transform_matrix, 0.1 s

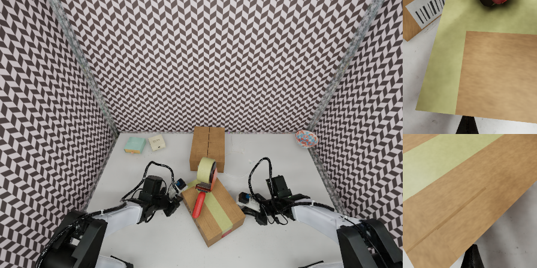R 238 -124 64, 14 71 -70, 98 -18 1, 0. L 293 140 51, 44 -57 -69, -81 -59 -2, 0. Camera -91 28 856, 70 3 -72, 2 -100 -1
right matrix: 0.117 0.984 0.135 0.238 0.686 -0.178 0.706 -0.124 0.718 0.011 -0.696 0.064; gripper: 0.000
left matrix: 0.401 -0.805 0.437 0.293 -0.567 -0.592 -0.572 0.140 0.719 -0.019 -0.694 0.051; gripper: 0.000

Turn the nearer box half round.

right matrix: 0.220 0.950 0.221 0.217 0.643 -0.311 0.700 -0.109 0.734 -0.012 -0.679 0.066
left matrix: 0.291 -0.897 0.333 0.318 -0.595 -0.443 -0.671 0.113 0.749 -0.003 -0.663 0.063; gripper: 0.001
